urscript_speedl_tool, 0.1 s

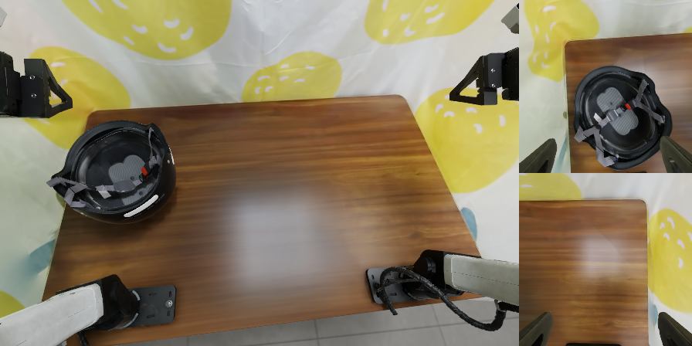R 383 282 288, -5 90 44, 100 2 8, 94. L -314 269 235, -3 87 49, 100 1 5, 94. Camera 580, 4 90 43, 100 -4 0

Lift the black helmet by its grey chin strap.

speedl(in_tool([0.000, 0.000, 0.000, 0.00, 0.00, 0.00]), a=5) # right
rq_move(0) # right
speedl(in_tool([-0.025, 0.005, 0.033, -0.15, -0.06, 0.30]), a=5) # left
rq_move(106) # left
